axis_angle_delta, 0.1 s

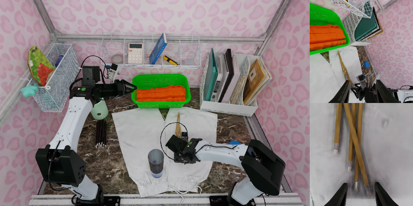R 216 -101 21, 33 -3 -94, -7 -100 1, 45. L 397 139 343, 39 -86 -34, -41 -49 77, 42. Camera -128 40 876, 64 0 -77, 0 -100 -1

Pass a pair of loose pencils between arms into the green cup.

right position: 0.4 0.1 0.2; rotation: -0.01 -0.90 -0.44 2.3; gripper: 4.6
left rotation: 0.07 -0.99 -0.11 0.1; gripper: 4.2
